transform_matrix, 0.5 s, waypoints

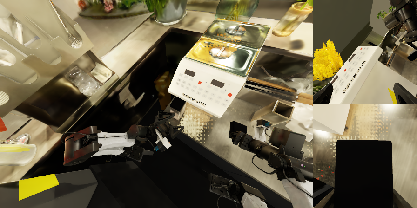R 247 -285 131, 46 23 -86, -5 -96 -28, 76. L 199 28 283, 45 -82 36, -24 -50 -83, 94. Camera 62 4 734, 39 28 -88, 31 -94 -16
right matrix: 0.887 -0.050 0.460 0.247 -0.172 -0.958 0.228 -0.285 0.429 -0.281 -0.858 0.131; gripper: 0.076
left matrix: -0.860 -0.239 0.452 0.199 -0.289 -0.501 -0.816 0.028 0.421 -0.832 0.361 0.283; gripper: 0.094

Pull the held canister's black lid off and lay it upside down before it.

right matrix: 0.842 -0.271 0.466 0.283 -0.264 -0.961 -0.082 -0.383 0.470 -0.054 -0.881 0.067; gripper: 0.035
left matrix: -0.605 -0.429 0.670 0.227 -0.306 -0.652 -0.694 0.040 0.735 -0.625 0.263 0.246; gripper: 0.095
